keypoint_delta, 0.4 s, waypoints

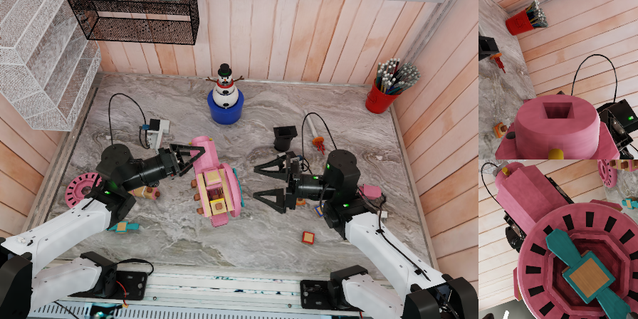R 58 621 297, -99 8 11, 4 94 -35, 81. L -86 613 371, 91 2 41, 17 -93 -32, 60. Camera 853, 2 86 50, 100 -2 0

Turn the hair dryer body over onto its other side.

R527498508487547485526541486 L513493506502562513483534493
